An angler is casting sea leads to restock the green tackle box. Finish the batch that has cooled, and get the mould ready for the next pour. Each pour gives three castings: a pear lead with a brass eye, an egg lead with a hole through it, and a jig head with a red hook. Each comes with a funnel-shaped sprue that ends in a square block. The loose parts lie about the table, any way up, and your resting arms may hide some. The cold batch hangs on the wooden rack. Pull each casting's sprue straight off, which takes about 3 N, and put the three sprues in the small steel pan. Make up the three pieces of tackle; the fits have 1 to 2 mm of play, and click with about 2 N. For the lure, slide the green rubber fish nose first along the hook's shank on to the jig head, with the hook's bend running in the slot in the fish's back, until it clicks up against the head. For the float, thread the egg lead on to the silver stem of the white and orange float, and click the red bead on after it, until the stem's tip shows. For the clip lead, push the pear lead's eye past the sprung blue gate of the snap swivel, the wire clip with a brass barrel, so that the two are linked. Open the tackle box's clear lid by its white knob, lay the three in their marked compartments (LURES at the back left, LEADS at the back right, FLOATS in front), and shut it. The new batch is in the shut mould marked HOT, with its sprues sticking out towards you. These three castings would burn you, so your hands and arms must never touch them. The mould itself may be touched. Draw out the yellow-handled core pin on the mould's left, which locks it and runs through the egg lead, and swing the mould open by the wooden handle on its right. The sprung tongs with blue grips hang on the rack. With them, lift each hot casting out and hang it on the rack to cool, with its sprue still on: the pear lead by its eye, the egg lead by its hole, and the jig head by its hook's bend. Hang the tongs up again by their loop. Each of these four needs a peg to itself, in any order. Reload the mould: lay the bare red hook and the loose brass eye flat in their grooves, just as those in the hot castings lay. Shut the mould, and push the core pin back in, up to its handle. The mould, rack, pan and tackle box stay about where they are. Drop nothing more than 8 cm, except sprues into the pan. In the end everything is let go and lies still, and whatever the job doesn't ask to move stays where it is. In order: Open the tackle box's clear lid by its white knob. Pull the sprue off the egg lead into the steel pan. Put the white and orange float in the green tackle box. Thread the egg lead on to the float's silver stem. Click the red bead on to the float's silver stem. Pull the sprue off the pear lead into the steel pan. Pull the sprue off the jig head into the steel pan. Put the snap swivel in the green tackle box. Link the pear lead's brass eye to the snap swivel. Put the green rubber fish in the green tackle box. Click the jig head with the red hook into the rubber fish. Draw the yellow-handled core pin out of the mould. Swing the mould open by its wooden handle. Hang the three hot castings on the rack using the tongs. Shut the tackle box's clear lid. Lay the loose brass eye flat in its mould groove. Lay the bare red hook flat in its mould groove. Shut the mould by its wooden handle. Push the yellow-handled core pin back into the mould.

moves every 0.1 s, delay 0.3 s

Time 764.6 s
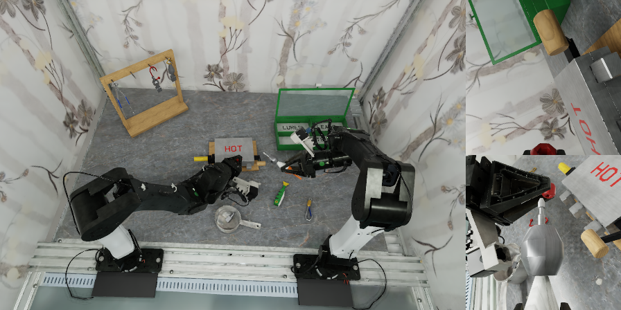C558 R544685353409540500526559577024 L511691366548531582461591488017

R496500493488501504490 L515459511519499486490
R493500495489501504490 L508464507514498488490
R492499498489501504490 L503466505511498488490
R490500498490501503490 L500470503508498489490
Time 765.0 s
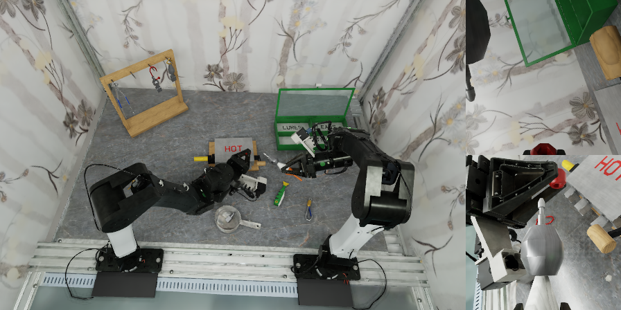C558 R544685352408539498525564573024 L518685369552515584468595503017

R489500500491501503490 L499474503507497490490
R489501500492501503490 L498478503505497491490
R489500501493501503490 L498479503505497492490
R490499501493501503490 L498482503504497493490
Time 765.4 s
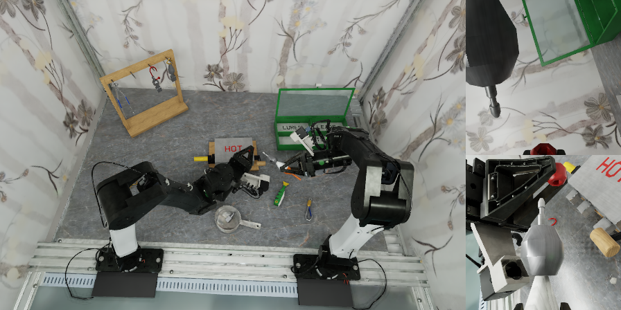C558 R542684353408538498525566571024 L520681370553508584471595510017

R493499499494501503490 L498486503503498494490
R495499498494501503490 L498491502502498496490
R496499497495500502490 L499496501
R496499496495500502490
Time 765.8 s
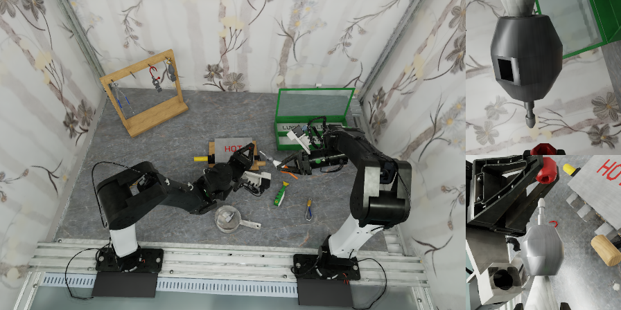C558 R540684354407538497526568569024 L520678370552502585475596513017

R496499496495500502490
R497500496496500502490 L500503500
R498501497496500502490 L500503499
R499501497497500501490 L500502499
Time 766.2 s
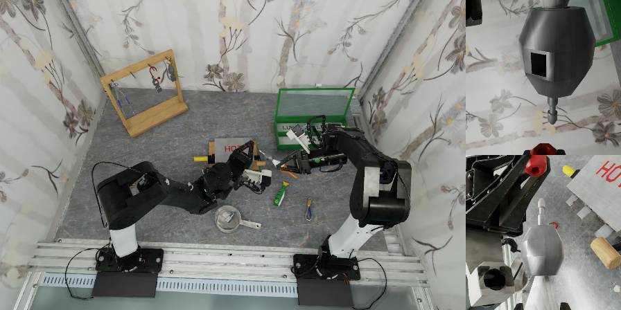C558 R540684354407537497526568568024 L519675371551499586478597514017

R499502497497500501490 L500502499
R500503497
R500503498 L500502500
R500504498 L500502500
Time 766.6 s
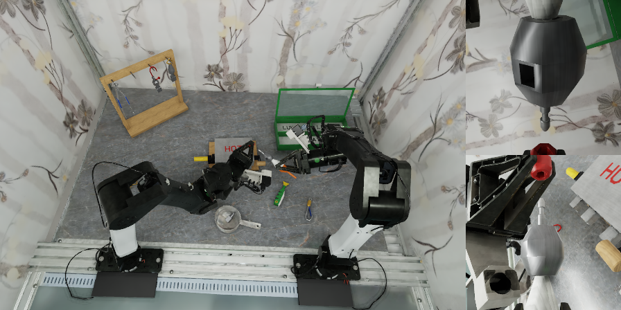C558 R539683354407536497524570567024 L519676371551499586478597514017

R500503499
R500503499
R501502499
hold
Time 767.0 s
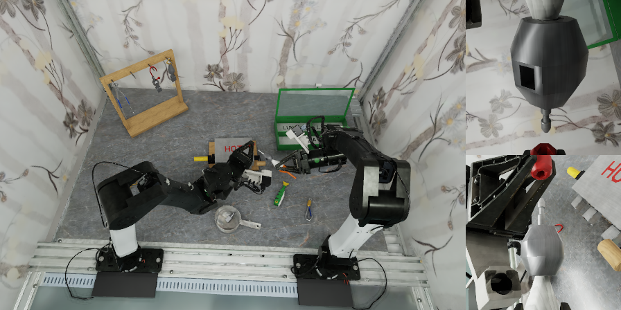C558 R539683354406535497524571566024 L520676371551499586478597514017

hold
hold
hold
R498499503501499500490
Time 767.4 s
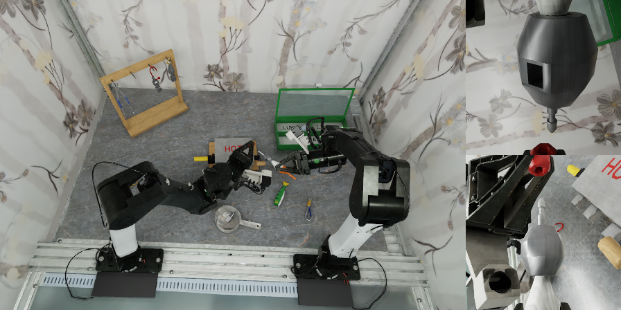C558 R539684353406535496524572565024 L520676371551499586478597514017

R497498505502498500490
R495496507503498499490
R494493509505497499490
R494491511506497500490
R495492511505498500490
R497495508503499500490
R498495505503499499490
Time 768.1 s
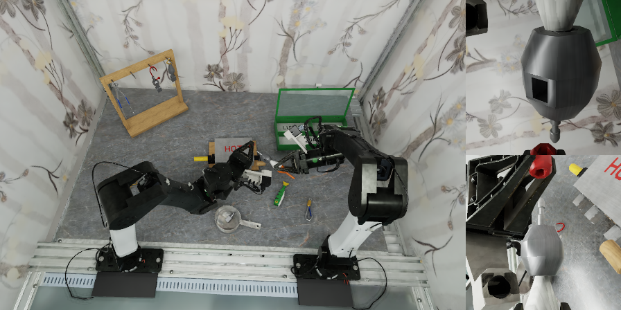C558 R538684354406535494523571566024 L520676371551500586478597513017

R498495505
R499495505
R499495505
R499496505
